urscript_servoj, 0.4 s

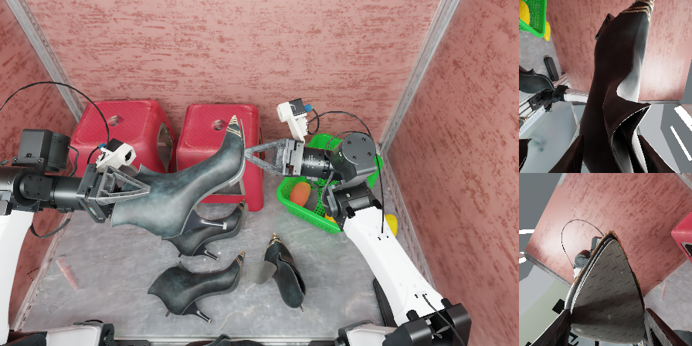R joints 17 75 72 28 -69 75, 264 -56 472, 5 99 13, 62 7 -78, 65. L joints -3 74 101 -87 83 -24, 178 125 452, 1 -99 -11, -9 -11 99, 49. Camera -121 -69 891, 63 -1 -78, 0 -100 1
servoj([0.2957, 1.3083, 1.2510, 0.4806, -1.1971, 1.3025]) # right
rq_move(78) # right
servoj([-0.0492, 1.2870, 1.7588, -1.5249, 1.4554, -0.4168]) # left
rq_move(122) # left

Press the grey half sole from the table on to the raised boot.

servoj([0.3330, 1.2997, 1.2503, 0.4352, -1.1634, 1.2629]) # right
rq_move(91) # right
servoj([-0.0566, 1.2881, 1.7662, -1.5287, 1.4405, -0.4266]) # left
rq_move(240) # left
